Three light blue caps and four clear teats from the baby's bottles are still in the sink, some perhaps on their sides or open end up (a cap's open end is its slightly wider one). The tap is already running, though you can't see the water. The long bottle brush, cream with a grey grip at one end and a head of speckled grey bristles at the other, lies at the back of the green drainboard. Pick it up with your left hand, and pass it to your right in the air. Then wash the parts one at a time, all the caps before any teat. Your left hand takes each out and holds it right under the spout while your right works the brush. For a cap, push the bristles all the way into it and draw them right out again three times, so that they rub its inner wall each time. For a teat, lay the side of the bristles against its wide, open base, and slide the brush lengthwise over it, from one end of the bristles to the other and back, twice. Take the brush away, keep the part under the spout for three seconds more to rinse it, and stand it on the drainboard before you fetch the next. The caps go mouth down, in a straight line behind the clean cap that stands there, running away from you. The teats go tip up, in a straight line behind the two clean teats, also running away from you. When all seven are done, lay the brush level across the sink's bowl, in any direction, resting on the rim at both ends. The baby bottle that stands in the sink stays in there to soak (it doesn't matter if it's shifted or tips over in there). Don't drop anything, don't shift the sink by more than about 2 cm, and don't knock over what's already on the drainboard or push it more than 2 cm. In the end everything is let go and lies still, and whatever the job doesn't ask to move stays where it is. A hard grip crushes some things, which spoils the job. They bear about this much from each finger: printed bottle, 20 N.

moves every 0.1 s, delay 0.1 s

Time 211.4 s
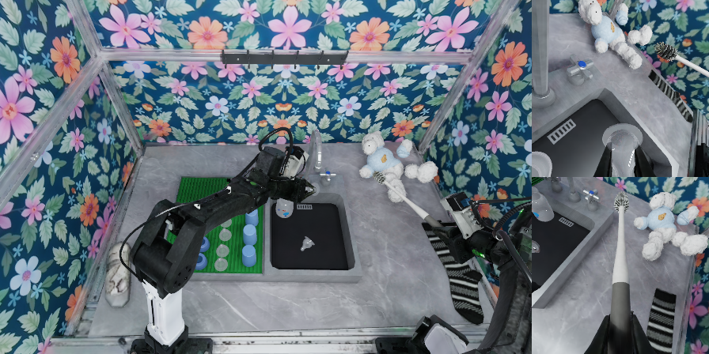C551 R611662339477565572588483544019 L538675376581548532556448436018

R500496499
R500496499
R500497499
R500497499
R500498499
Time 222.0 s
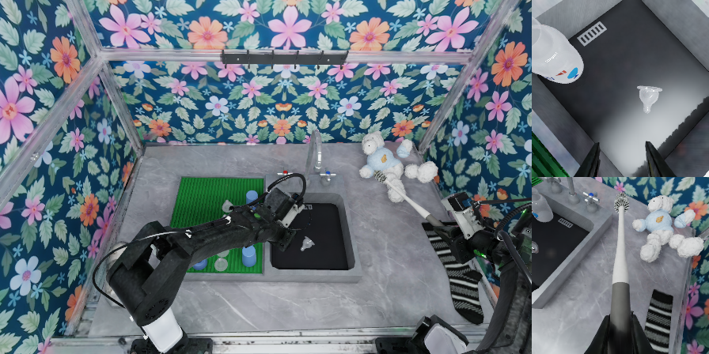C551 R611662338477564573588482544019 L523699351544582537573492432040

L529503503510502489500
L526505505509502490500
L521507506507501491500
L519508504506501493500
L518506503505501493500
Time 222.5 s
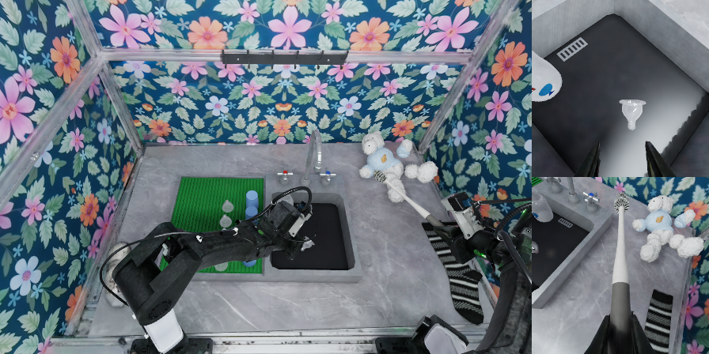C551 R611662338477564573588482544019 L528702350551576541570491430040

L517504503505502494500
L515504503505501494500
L515506502504502495500
L515507501504502495500
L513504501503502496500
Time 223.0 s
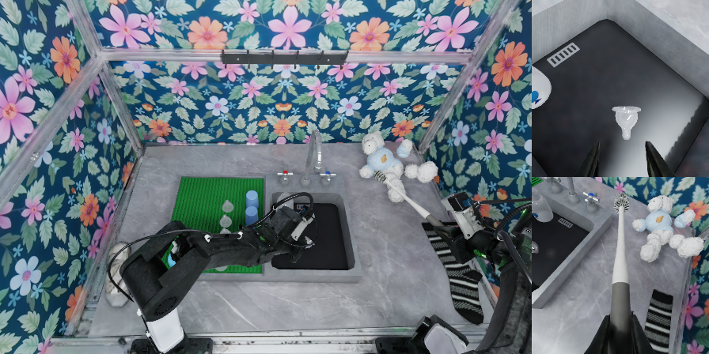C551 R611662338477564573588482544019 L531705350555572543569491428040

L510502501503501496500
L509500502502501497500
L508500501502501497500
L508501501
L508501501
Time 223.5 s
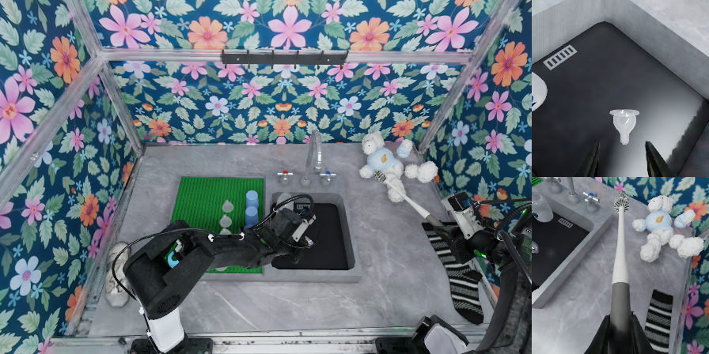C551 R611662338477564573588482544019 L532705350556571544568490428040

L506502500
L504501500
hold
hold
hold
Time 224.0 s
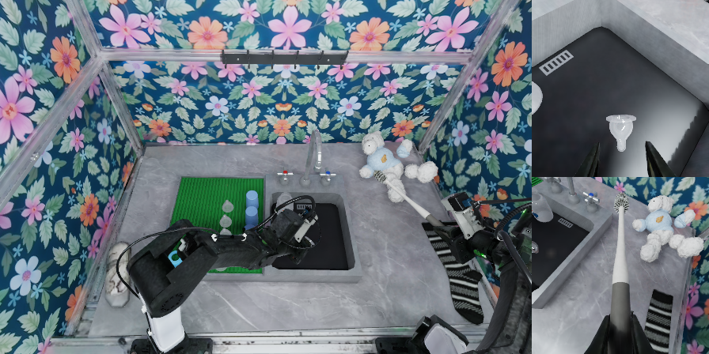C551 R611662338477564573588482544019 L534705350557569544568490427040

hold
hold
L502509502
L505516504
L506519504
L507515505
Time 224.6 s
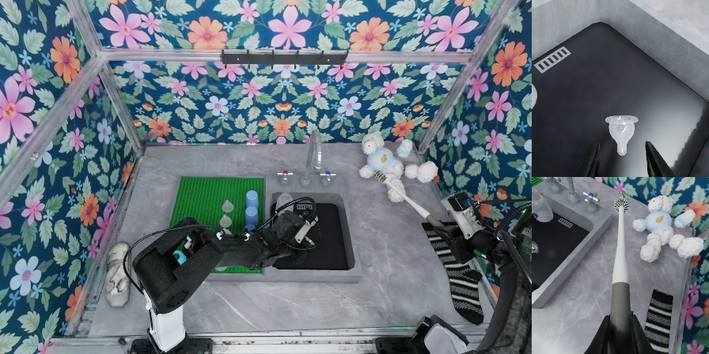C551 R611662338477564573588482544019 L534711351556571543568490427040

L508507506
L508503506
L507501506
L508501506
L508501506
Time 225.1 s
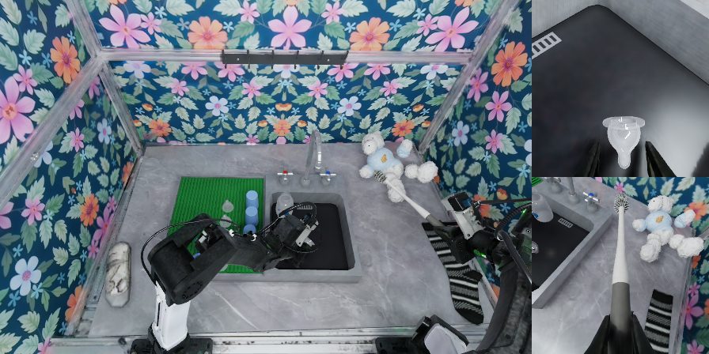C551 R611662338477564573588482544019 L535715351556571543568490427040

L508502506
L507499505
L505499504
L503499503
L503499502
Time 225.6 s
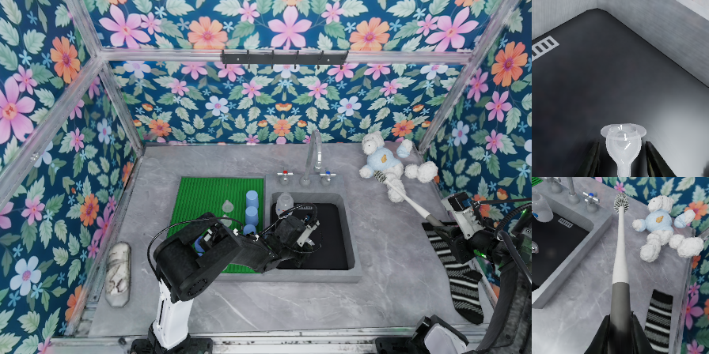C551 R611661338477564573588482544019 L537716352557569544568490427040

L503499502
L502499502
hold
hold
hold
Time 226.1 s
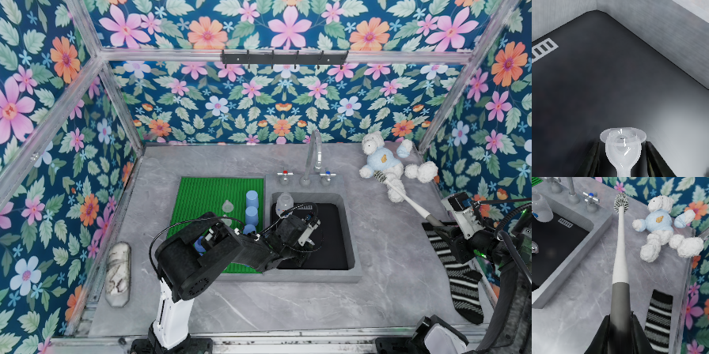C551 R611661338477564573588482544019 L537716353557569544568490427040

hold
L499500500500500500493
L500499500500500500493
L500499500500500500487
L500499500500500500487
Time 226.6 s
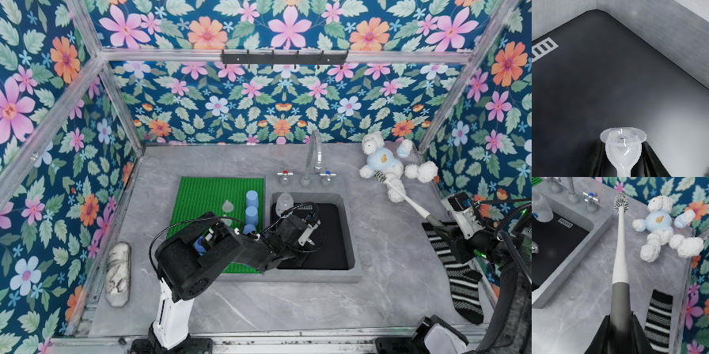C551 R611661338477564573588482544019 L537716353557570544568490427030

L500499500500500500487
L500499500500500500487
L500499500500500500487
L500499500500500500488
L500499500500500500489
